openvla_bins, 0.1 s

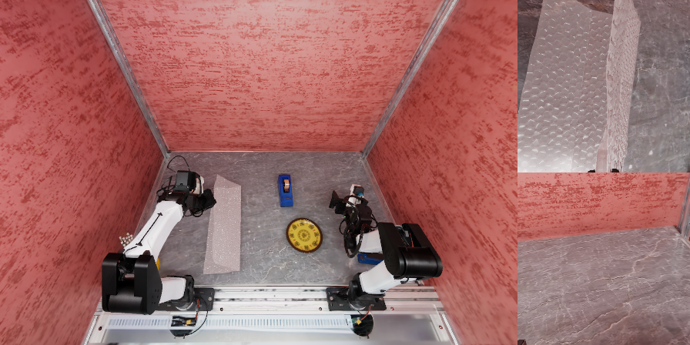R 376 96 909, 9 -64 76, 99 12 -2, 94. L -187 120 849, 35 15 93, 87 -42 -26, 8. Camera 887, 1 -63 -78

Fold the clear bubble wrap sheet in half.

128 128 128 128 128 128 255 123 131 132 129 133 126 0
